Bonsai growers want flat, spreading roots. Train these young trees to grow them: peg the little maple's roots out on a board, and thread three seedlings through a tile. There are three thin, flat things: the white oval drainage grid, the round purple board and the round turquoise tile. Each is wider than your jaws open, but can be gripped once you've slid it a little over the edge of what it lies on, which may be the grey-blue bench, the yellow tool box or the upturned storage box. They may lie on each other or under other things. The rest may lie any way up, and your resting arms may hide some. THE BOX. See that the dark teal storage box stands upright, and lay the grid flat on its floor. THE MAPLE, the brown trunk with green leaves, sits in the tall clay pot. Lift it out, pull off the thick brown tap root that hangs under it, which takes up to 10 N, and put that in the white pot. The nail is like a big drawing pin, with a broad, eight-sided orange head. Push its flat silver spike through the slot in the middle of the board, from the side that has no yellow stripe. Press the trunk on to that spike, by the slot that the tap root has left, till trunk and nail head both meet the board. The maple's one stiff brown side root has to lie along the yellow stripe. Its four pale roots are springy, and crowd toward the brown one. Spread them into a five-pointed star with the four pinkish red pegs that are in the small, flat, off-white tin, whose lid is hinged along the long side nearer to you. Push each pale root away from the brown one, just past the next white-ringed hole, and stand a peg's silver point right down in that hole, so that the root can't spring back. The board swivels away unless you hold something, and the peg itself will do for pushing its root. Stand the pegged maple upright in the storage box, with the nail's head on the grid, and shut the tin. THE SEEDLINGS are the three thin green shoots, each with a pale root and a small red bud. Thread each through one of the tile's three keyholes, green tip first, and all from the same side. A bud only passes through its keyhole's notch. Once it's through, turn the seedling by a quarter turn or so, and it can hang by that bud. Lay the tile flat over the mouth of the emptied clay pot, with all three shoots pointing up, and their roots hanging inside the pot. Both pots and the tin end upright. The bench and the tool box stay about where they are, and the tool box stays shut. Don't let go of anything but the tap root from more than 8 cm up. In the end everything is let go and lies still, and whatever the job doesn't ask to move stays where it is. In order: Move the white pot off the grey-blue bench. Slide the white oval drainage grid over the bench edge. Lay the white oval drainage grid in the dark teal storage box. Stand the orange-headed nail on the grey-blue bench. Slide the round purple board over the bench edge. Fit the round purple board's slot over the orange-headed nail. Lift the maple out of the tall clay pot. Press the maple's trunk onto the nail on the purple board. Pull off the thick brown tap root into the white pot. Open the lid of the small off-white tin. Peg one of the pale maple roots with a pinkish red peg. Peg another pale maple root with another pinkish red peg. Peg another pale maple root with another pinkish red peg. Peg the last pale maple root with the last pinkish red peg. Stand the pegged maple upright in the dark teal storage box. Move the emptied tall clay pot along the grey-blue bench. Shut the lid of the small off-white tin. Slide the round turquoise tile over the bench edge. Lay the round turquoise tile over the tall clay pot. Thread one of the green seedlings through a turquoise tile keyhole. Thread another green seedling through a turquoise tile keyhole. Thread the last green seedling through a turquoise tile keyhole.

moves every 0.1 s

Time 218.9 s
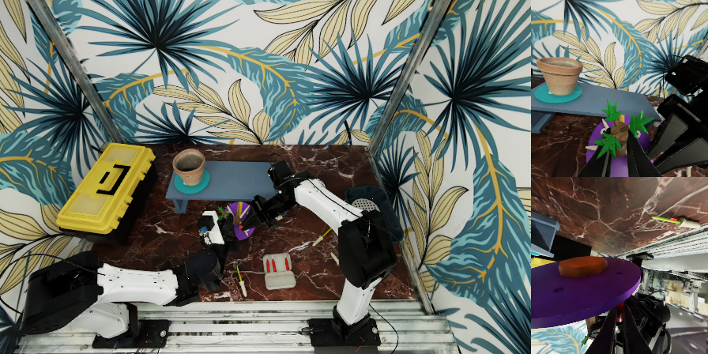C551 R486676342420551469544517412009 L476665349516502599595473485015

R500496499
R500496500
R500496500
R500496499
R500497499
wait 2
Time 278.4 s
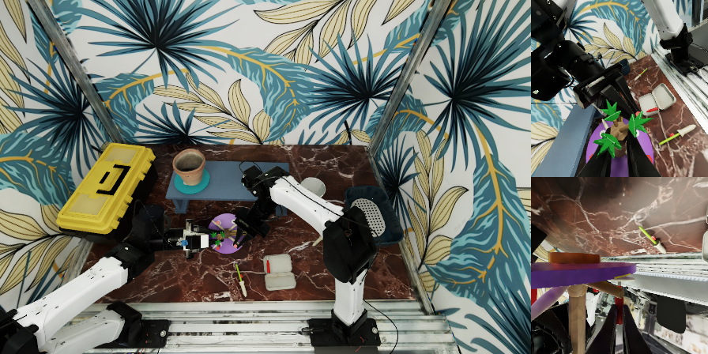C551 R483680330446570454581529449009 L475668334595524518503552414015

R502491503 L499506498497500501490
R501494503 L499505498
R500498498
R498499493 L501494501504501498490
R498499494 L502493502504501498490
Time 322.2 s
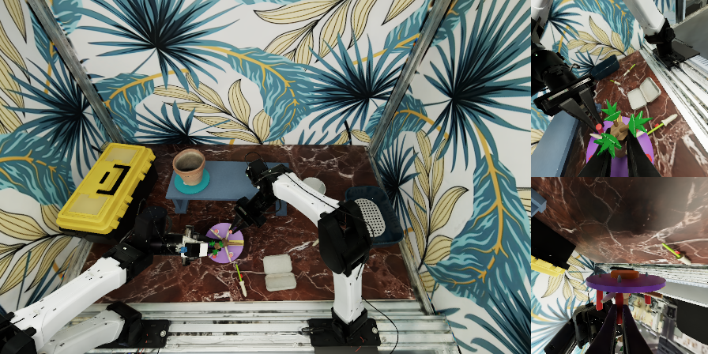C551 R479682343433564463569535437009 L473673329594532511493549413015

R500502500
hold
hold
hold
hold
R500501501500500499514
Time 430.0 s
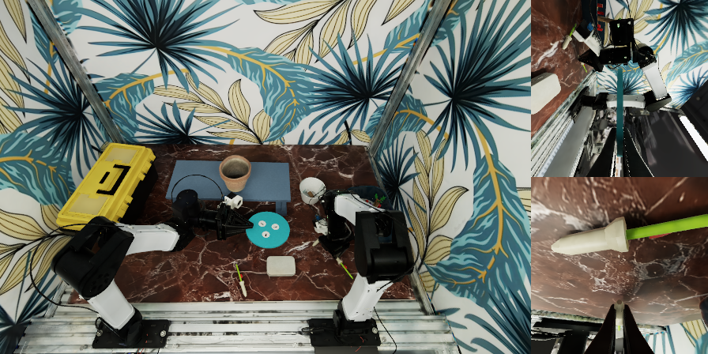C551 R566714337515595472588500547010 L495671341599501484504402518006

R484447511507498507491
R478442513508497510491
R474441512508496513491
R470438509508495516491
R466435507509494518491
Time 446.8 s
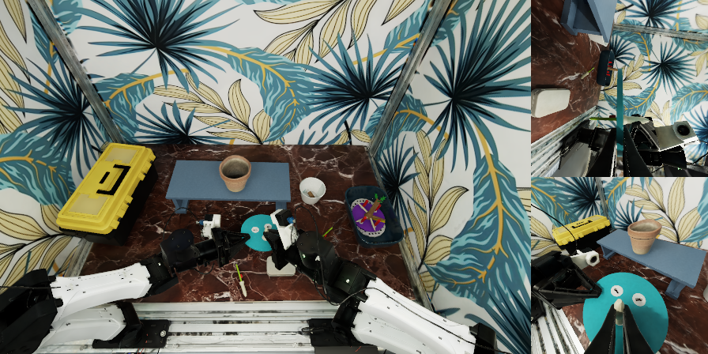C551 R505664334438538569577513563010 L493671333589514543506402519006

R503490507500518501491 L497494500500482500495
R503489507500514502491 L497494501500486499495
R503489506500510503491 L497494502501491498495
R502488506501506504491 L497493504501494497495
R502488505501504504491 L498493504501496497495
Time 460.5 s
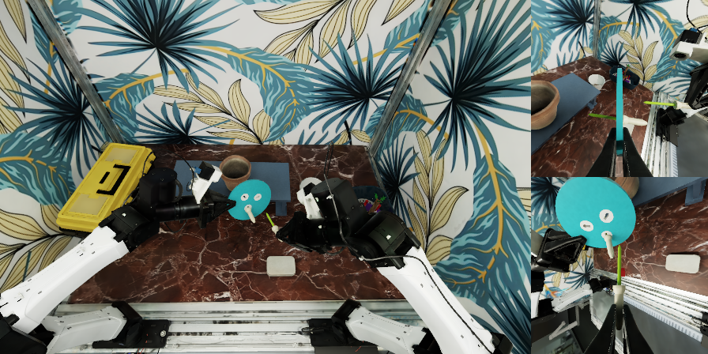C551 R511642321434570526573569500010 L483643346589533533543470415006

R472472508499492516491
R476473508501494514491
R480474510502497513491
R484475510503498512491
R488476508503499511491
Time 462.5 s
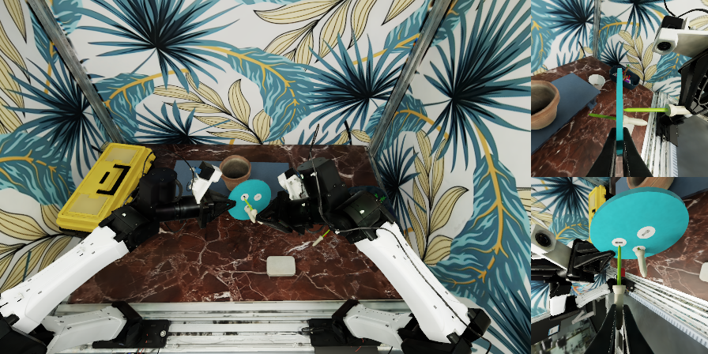C551 R499636329422560520561579501010 L483643346589533533543470415006

R501498499
hold
hold
hold
hold
R501500502
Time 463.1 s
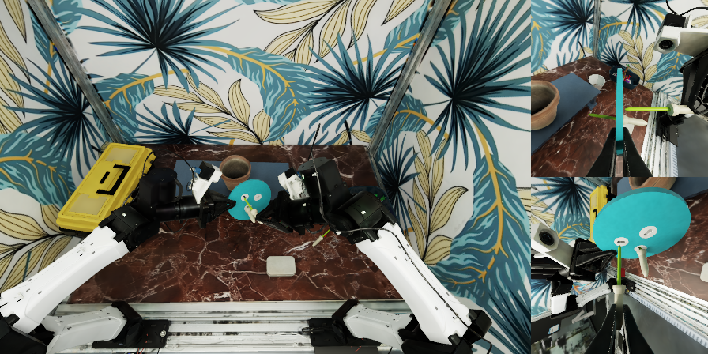C551 R499636329422559520561580501010 L483643346589533533543470415006

R501499503
R501499503
R500502501
R499505500
R499506500
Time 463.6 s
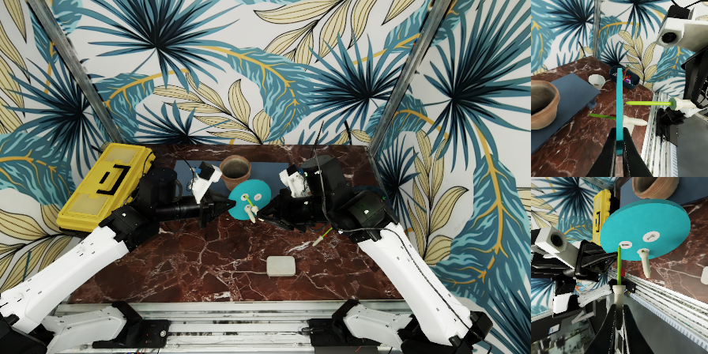C551 R500634329421558522560580503010 L483643346589533533543470415006

R499507500
R499507500
R499506500
R500506500
R500504499
R501502499
hold
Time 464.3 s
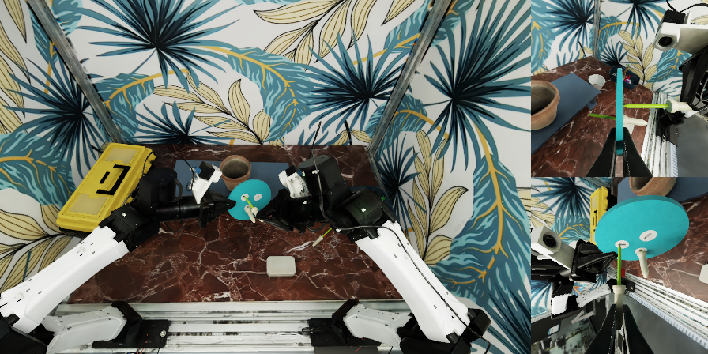C551 R500635329422559520561579502010 L483643346589533533543470415006

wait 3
R499501502
R498501503
R497502505
R496502506
R496501507
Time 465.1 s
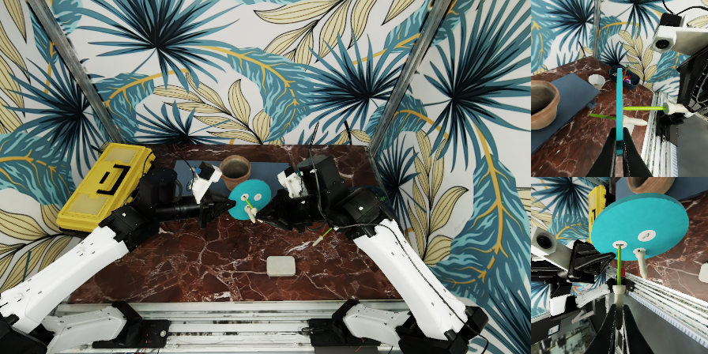C551 R499636330423560519561579501010 L483643346588533533543470415006

R495501508
R496500507
R496500506
R497499505 L501499498
R497499504 L501499497
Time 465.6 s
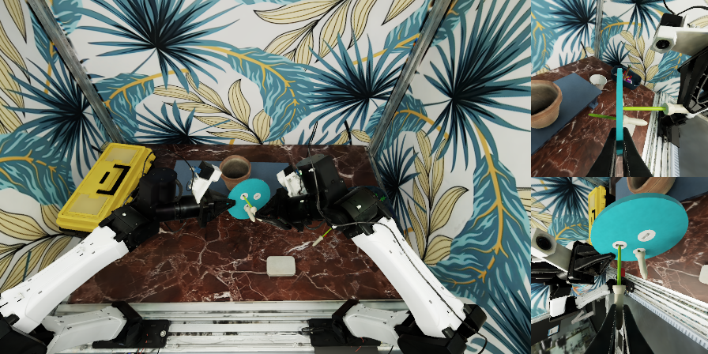C551 R499636331423560520561579501010 L483643347588533534544470415006

R497499504 L501499498
R497499504 L501499498
R498499503 L501499498
R498499502
hold
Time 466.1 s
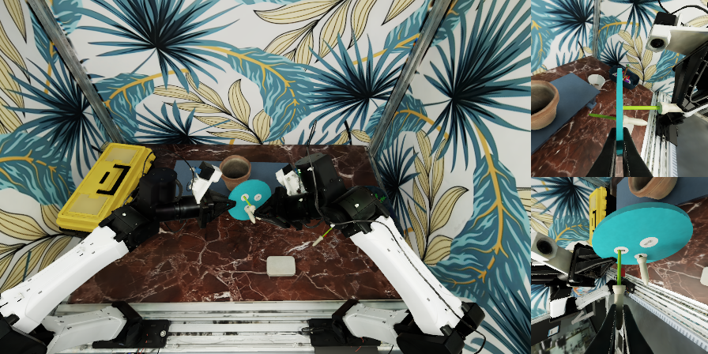C551 R498636332422560520561579501010 L483643346589533532542470415006

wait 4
R499500503
R497502507
R496503509
R495503510
R496503509
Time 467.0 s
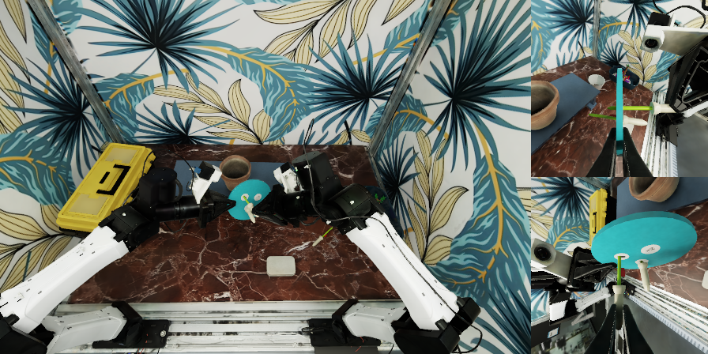C551 R497637334422559520561579501010 L483643346589533533543470415006

R497502509
R497502508
R497502508
R498501505
R499500503
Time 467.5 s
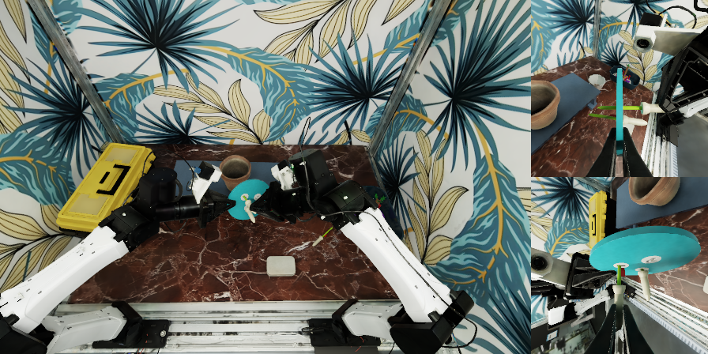C551 R495638337422560521561579501010 L483643346588533533543470415006

hold
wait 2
R500499502
R500500503
R499501505
R498502506
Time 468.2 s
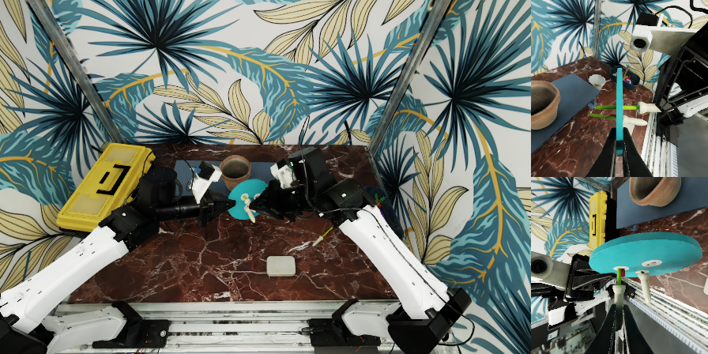C551 R495639338422559520561579501010 L483643346588533533543470415006

R497502507
R496502508
R496502509
R496502509
R497501506
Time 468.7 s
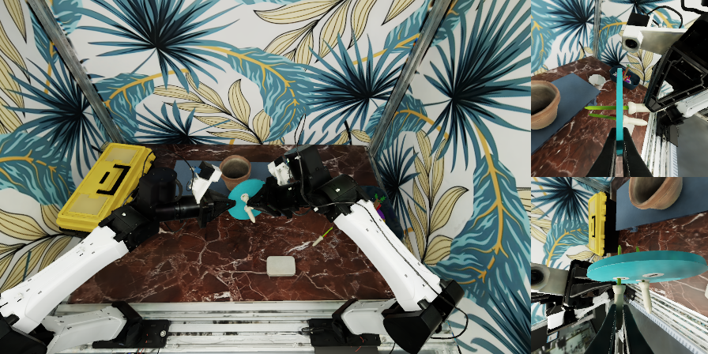C551 R493640341422560520561579501010 L483643346588533533543470415006

R497501506
R497501507
R497501506
R498501504
hold
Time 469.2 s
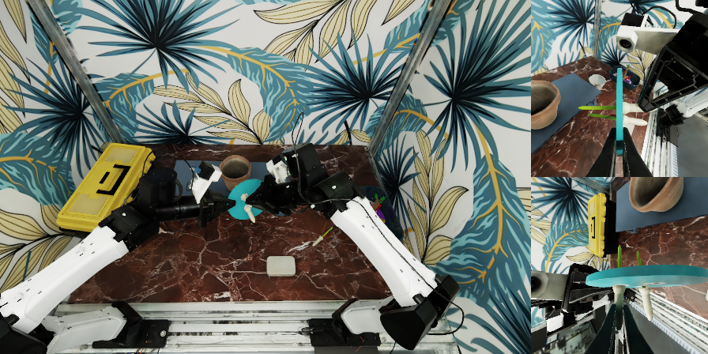C551 R492640343422560520561579501010 L483643346588533533543470415006

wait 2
R500499500499501504491 L500501500502499496495
R501498499497502508491 L500501500504497492495
R501499498495503511491 L501503499505496489495
R501499497494504513491 L501503498506496487495
R501497497494505514491 L501500499507495486495
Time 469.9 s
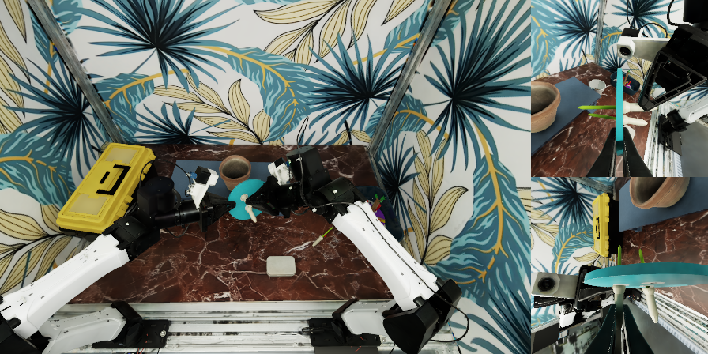C551 R492641343417553519554584496010 L483645346590523537543469415006

R501495498494506515491 L502499500508495486495
R501494499493506515491 L501497501508495486495
R500493500493506515491 L501497501508494485495
R500493499493505515491 L501496501508494485495
R500493499494505515491 L501497500508494485495
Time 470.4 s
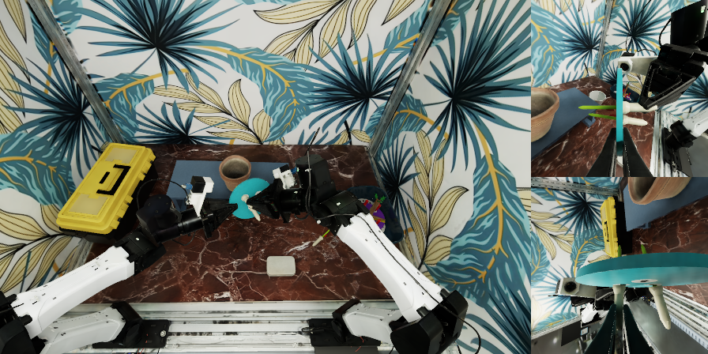C551 R492642343411541520539591485010 L484646346590506543543469415006

R500493498494505515491 L500496501508494485495
R500493499494505515491 L501497501508494484495
R500494500493505515491 L501498502508494484495
R500495500493505515491 L501499501508494484495
R500494499493505516491 L500498500508494484495
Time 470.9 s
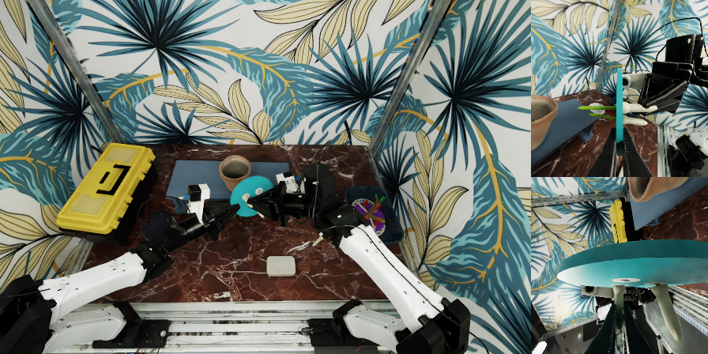C551 R492642343407529524523594475010 L486647347587488548543469415006

R499493497494505516491 L500497499508494484495
R499492496496503512491 L498495499507496488495
R499492496498501508491 L497494498505497492495
R499493497499500505491 L496495497503498495495
R500497497499500503491 L497500497501499497495
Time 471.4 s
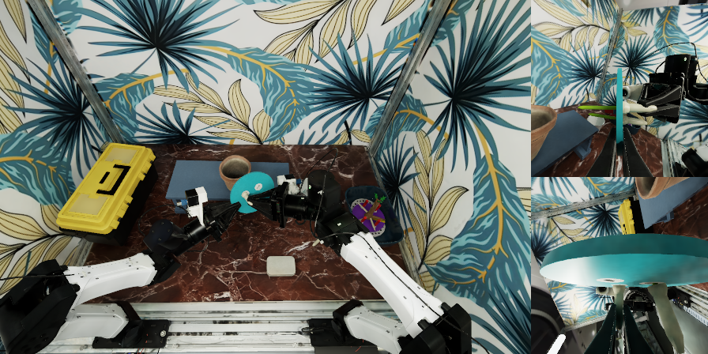C551 R492639343405518526511595472010 L486645347583475550543470415006

R500501496 L498504497
R500504497 L499506497
R501505498 L499506498
R501503500 L499505500
L499503501
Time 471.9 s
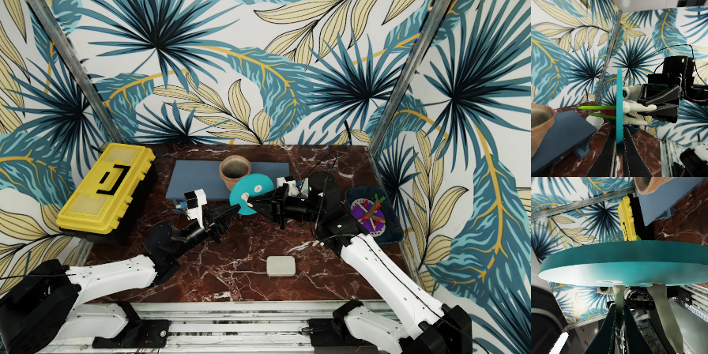C551 R492640342405518525510595470010 L486646346583474550542470414006

L499501502
L499501502
L499501502
L499502502
L499501501
L499501501
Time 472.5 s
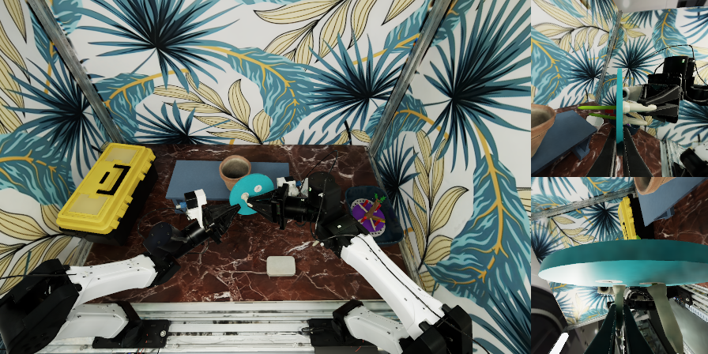C551 R492640342405518526510595470010 L486646346583474550542470414006

L499501501
hold
hold
R500500499500500500517
R500500499500500500517
R500500499500500500514
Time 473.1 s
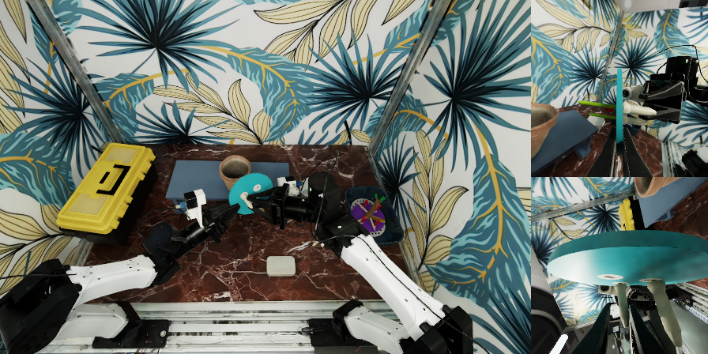C551 R492640343405518527510595471026 L485646347582474551544469415006

hold
L502500498
R499501499 L502500498
R509499496 L501500498
R518497494
R526496491
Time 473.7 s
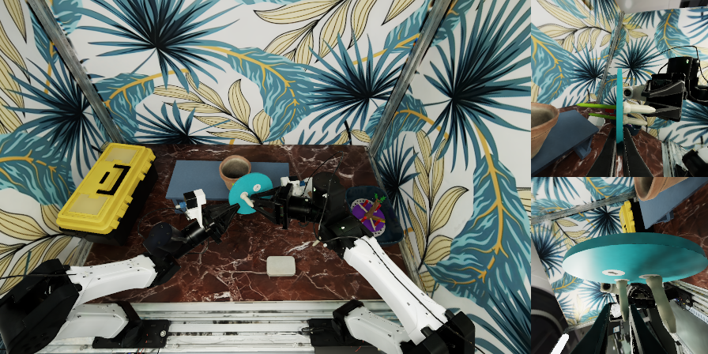C551 R496638343406517529508595471026 L485646347582474552544469415006

R528496488 L502500498
R521501489498498495505 L505507499496506500495
R514506492497499492505 L509514500492512499495
R509506495497500490500 L509513500492511499495
R509501498498502489500 L506509502495507499495
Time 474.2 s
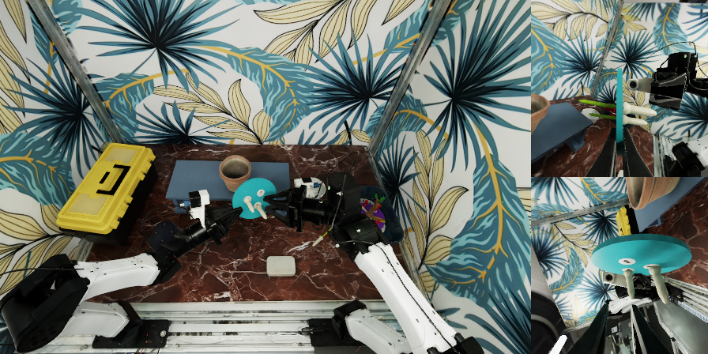C551 R503638340407523530513594470030 L487651346586478546536463414006

R512501501499504487500 L502499500499504498495
R514505504499506485500 L501495501
R518513505498508482500 L500495502
R520518506497510479500 L500496503
R524522506497512476500 L500496503
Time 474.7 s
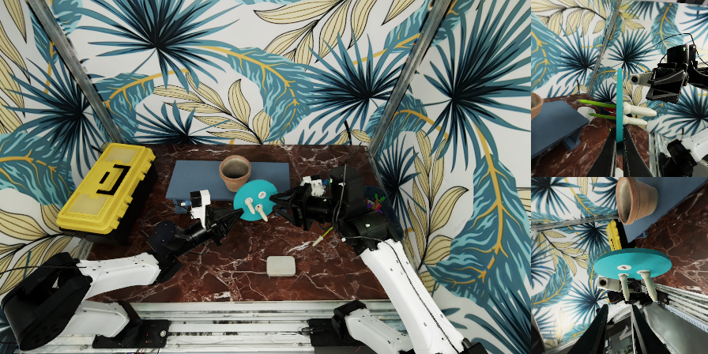C551 R508639342416538538527591469030 L488651346587478544533462414006

R526524507497513474500 L500496503
R527528506497513473500 L500495502
R528530506497513473500 L500495501
R528532505497512472500 L500496501
R529531505498513472500
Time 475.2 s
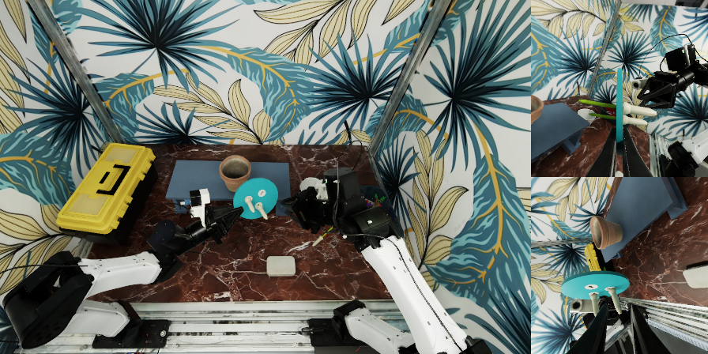C551 R517649344437562548548579461030 L488650346587476544533463413006

R530530506499513472500
R531531506499513472500
R532534507499514472500
R532539506498514471500
R533544505497515471500
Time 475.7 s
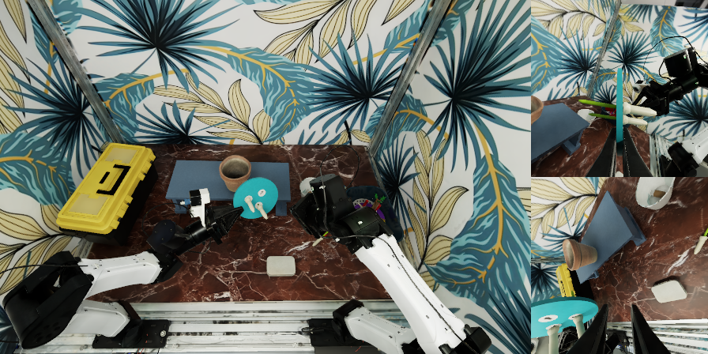C551 R526660346466576556564562454030 L488650346587476544533463413006

R534545505497515471500
R535544506497516471500
R535543506498516471500
R534542507499516472500
R534541507501515473500
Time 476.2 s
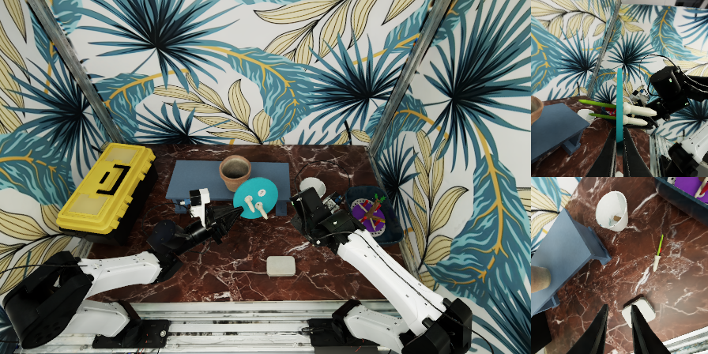C551 R536678347502584554573536442030 L488650346587476544533463413006

R526527507502512480500
R525525507503512480500
R524527507503512480500
R522526505502510481500
R523530504501511481500
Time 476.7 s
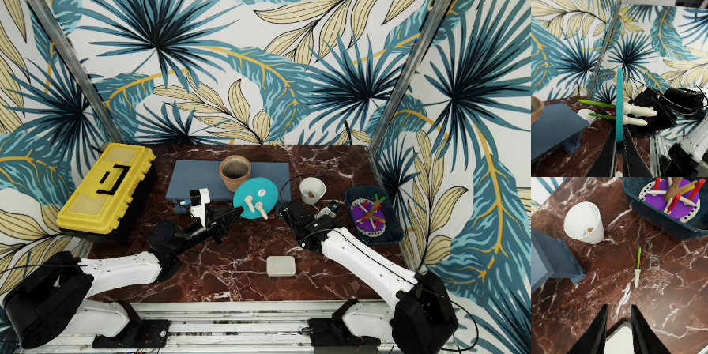C551 R543690348526581552572520434030 L488650346587476544533463413006

R522528505503510481500
R521529505502510481500
R519526503502509483500
R517519504503508485500
R515514502503506487500
